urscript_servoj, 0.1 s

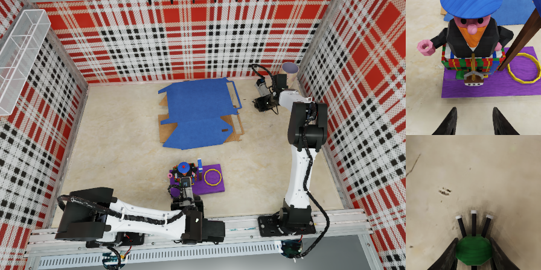R joints -6 136 100 -23 -15 -22, 565 -317 16, 51 21 -83, 36 -93 -2, 37. L joints -94 96 57 -59 -47 -100, 103 47 98, 74 4 -67, 4 -100 -2, 43. Camera -111 3 874, 51 -3 -86, -6 -100 0
servoj([-0.0970, 2.3754, 1.7471, -0.4101, -0.2665, -0.3806]) # right
rq_move(155) # right
servoj([-1.6436, 1.6730, 1.0015, -1.0381, -0.8144, -1.7424]) # left
rq_move(138) # left

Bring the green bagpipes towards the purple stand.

servoj([-0.0916, 2.3330, 1.7936, -0.5175, -0.2262, -0.3746]) # right
rq_move(189) # right
servoj([-1.6757, 1.5833, 0.9900, -1.1665, -0.8269, -1.7958]) # left
rq_move(129) # left
